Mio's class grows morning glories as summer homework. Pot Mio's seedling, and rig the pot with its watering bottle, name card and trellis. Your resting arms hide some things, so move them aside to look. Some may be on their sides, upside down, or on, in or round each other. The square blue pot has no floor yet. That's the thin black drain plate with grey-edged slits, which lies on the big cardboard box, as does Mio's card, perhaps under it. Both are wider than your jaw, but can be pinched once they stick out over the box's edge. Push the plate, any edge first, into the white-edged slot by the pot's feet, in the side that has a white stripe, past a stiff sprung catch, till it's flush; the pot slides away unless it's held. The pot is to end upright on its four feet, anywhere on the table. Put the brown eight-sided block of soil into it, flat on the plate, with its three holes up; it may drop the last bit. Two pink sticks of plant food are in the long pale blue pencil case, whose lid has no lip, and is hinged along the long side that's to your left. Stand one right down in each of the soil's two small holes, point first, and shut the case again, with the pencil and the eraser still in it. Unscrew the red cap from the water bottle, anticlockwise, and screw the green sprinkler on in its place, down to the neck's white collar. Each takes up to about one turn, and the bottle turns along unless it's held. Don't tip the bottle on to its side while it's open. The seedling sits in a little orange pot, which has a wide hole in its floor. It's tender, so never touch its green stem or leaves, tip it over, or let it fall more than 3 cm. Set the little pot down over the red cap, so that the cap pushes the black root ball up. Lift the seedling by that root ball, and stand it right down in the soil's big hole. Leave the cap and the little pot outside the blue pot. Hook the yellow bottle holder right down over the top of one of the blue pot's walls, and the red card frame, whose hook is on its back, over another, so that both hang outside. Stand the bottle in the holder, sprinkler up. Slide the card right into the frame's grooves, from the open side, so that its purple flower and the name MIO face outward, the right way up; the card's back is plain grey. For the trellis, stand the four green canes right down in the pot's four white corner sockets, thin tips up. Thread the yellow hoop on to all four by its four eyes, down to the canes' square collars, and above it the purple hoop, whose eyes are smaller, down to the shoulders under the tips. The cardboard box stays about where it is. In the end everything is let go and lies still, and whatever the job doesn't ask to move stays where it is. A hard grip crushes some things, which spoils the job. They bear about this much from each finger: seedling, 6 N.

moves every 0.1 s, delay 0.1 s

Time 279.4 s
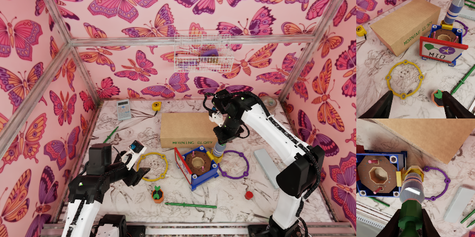C551 R544669361493600506588503548029 L461668336555562556570502429068

R501499501 L504496498500504500500
L504497498500503499500
L504499498
L503501498
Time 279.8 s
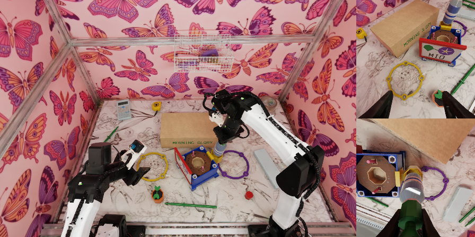C551 R544669361495600507588501548029 L461666336556561555569503427068

L502501498
hold
hold
hold
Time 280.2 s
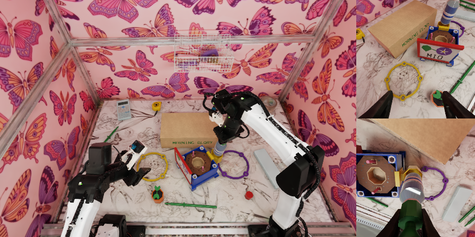C551 R544669361495600508588501548029 L462666335557561554568502426068

hold
R500503500497501499490 L485502500494497500500
R500506500494501499490 L470504501489495499500
R498511503492501498490 L452502508489491501500
R498516504491501497490 L448502510491491504500
R497520506493501498490 L449501509493493506500
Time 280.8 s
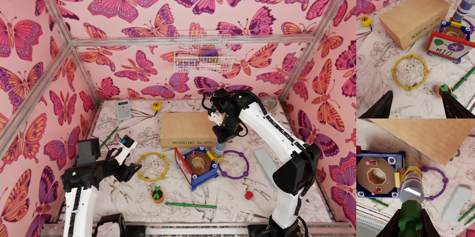C551 R544670362496600505588501548029 L450667339551567554576496435068

R497521506496501499490 L449500509494494507500
R496523506499501501490 L450500510494494507500
R495529506 L452501509494494506500
R497531506 L464501506496496505500
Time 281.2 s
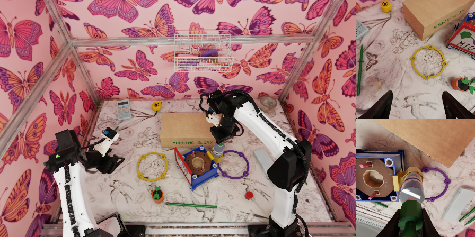C551 R543675363498600501588501548029 L432667344541573554582496443068

R499525503500501501490 L473500502497497505500
R501515500 L485500498498498504500
R502507498499501501490 L491501497498498503500
R503502498 L495503495497498502500
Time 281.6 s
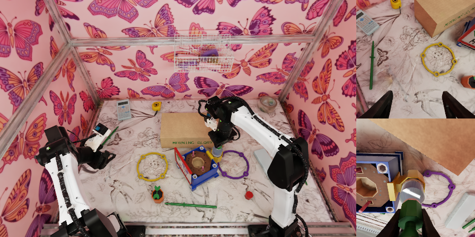C551 R542683364499600500588501548029 L425666347538575555584498445068

R503501497 L496503495497498501500
R502501497 L496503495497498501500
R502501497 L496503495497498501500
R502501497 L496502496
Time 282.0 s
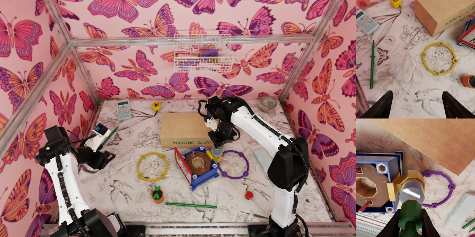C551 R542683364499600500588501548029 L424667347537575555584498445069

R502501497 L497501497
R501501497 L499500498
R501501498 L499501499
R500501498 L500500500
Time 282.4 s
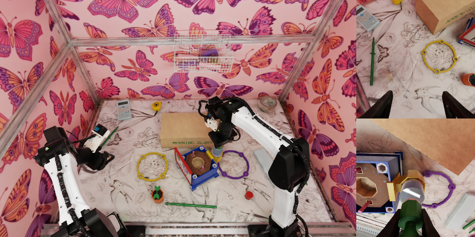C551 R542683364498600501588501548029 L423667346536577554585498447069

R500501498
R500501498
R500501498
R500501498
R500501498
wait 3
R500501498499500499540
R500501498499500499540
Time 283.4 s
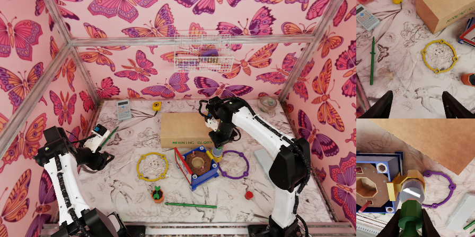C551 R543683364498600501588502548032 L423667346536577553585498447069

R500501499499500499533
hold
R502501502
R501501502
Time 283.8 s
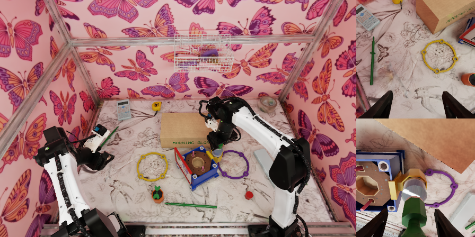C551 R542683363497600499588503547067 L423667346536577553585498447069

R501501503
R503495500500500498500
R505488498499500498500
R505474497
R504462497502500500500
